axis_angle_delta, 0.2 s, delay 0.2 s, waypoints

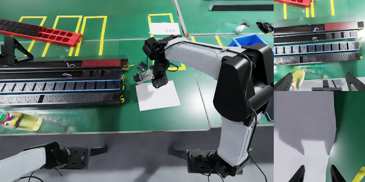R 352 -90 34, -2 -2 -100, 98 17 -3, 46. L 269 355 319, 47 1 -88, -1 -100 -2, 95. Camera 59 1 563, 42 2 -91, 3 -100 -1

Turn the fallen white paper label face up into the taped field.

right position: 0.3 0.2 -2.0; rotation: 0.52 -0.85 0.03 1.4; gripper: 4.6
